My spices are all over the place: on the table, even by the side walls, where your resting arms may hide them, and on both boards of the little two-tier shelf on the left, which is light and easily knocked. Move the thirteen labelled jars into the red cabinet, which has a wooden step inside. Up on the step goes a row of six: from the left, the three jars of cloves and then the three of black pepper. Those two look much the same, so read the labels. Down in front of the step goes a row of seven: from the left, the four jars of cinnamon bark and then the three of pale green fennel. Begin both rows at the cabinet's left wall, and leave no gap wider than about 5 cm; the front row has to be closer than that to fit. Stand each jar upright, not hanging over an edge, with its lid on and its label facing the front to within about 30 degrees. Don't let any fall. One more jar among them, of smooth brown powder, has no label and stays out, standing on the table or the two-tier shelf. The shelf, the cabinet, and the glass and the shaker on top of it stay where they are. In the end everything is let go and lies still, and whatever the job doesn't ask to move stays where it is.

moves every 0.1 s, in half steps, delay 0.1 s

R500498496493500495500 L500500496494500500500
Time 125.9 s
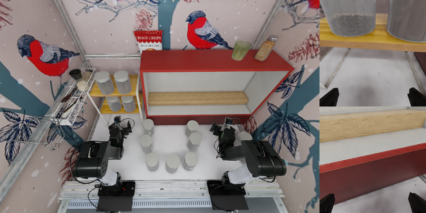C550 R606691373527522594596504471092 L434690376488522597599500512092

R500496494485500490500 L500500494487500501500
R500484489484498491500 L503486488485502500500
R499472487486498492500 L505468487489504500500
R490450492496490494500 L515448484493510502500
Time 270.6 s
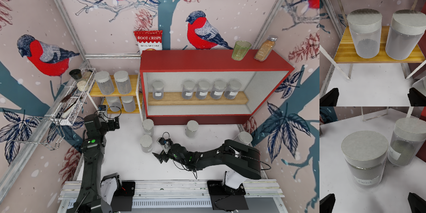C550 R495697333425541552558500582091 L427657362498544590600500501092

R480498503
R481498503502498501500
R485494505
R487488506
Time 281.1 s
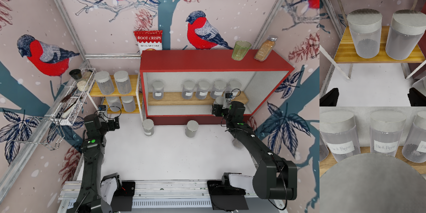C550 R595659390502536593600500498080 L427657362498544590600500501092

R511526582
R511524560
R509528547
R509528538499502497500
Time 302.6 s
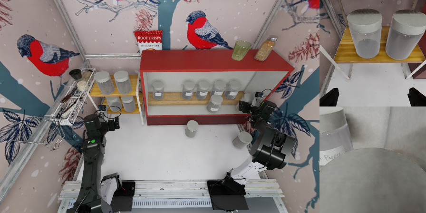C550 R648666401514529595599500486080 L427657362498544590600500502092

R484504535510490497500
R486506520507490498500
R488504515506492500500
R489504511506492500500
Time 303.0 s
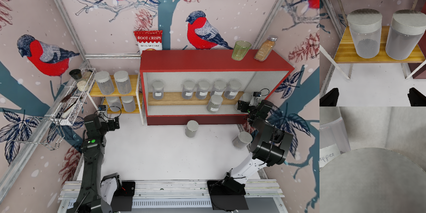C550 R649669403514530594599500485080 L427657362498544590600500502092

R489508511506492500500
R490514509504490501500
R488518508504490501500
R486516507504490501500
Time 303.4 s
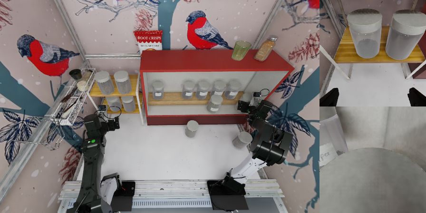C550 R649670404515530594599501484080 L427657362498544590600500502092

R484512507504490501500
R484508507504490501500
R484508507504490501500
R484508507504490501500
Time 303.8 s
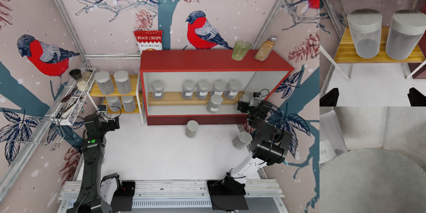C550 R650670404516531594599500483080 L427657362498544590600500502092

R484508507504488501500
R485508505504490501500
R486506503504490501500
R488502502502494501500
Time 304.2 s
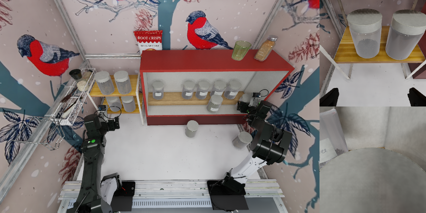C550 R649671404514530594599501485080 L427657362498544590600500502092

R493502502
R496502500
hold
hold
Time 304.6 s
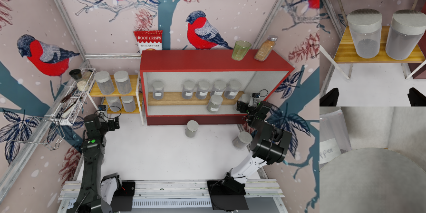C550 R648671404512529595599501487080 L427657362498544590600500502092

hold
hold
R500502500500500500514
R500502500500500500512
R500502500500500500508
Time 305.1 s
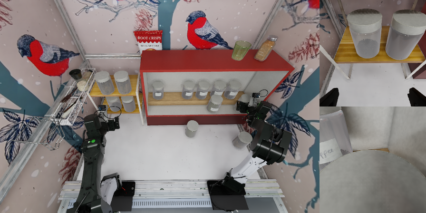C550 R648670405512528595599501488087 L427657362498544590600500502092

R499510497
R499514497
R499514497495500502500
R497500480
R496488462497500501500
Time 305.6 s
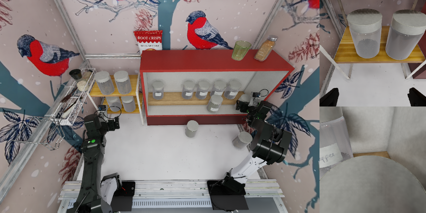C550 R648670405512527596599500488091 L427657362498544590600500502092

R491486447496498500500
R488474439
R495466431499500497500
R498474424
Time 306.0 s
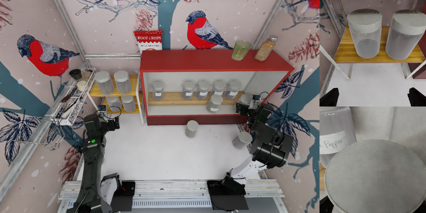C550 R646671398510530595599502488091 L427657362498544590600500502092

R504486420492510499500
R507498417487520501500
R482502431482526502500
R461504441478532502500
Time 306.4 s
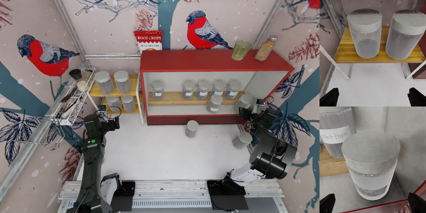C550 R645669387514532594599503484091 L427657362498544590600500502092

R445508454475534503500
R433510463473534504500
R439512463474538505500
R449514460474540505500
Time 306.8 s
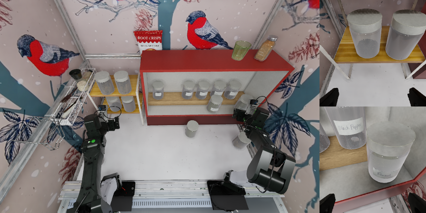C550 R631668382524542587596501473091 L427657362498544590600500502092

R452508459476542506500
R451498461479542505500
R450500463479542505500
R449496465481542503500
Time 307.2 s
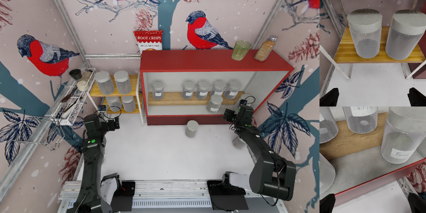C550 R617671379532554578592500462091 L427657362498544590600500502092

R453498462484542502500
R452504459482542502500
R453506460482542502500
R453508460482540502500
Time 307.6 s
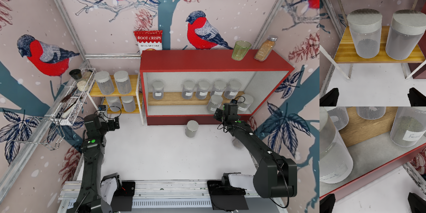C550 R604672376539561569587499451091 L427657362498544590600500502092

R454508458485540500500
R453506456486538499500
R452504457488538497500
R453504456488536497500
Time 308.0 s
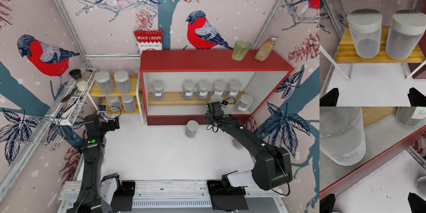C550 R590675373544567560581498442091 L427657362498544590600500502092

R455502456489536496500
R458502455490536494500
R457500457491534494500
R458500455492532493500
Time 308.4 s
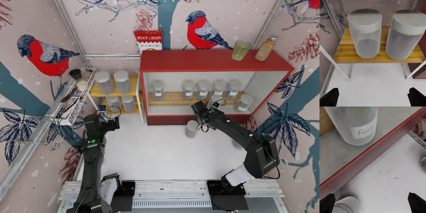C550 R579677370548571552575498434091 L427657362498544590600500502092

R455498456491530494500
R452500459490528494500
R450500463490528494500
R448502462490526494500
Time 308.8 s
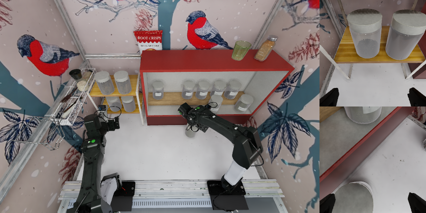C550 R564679367551574543567498425091 L427657362498544590600500502092

R449504460490526494500
R455504461490524494500
R475500464490520492500
R488502471491518494500
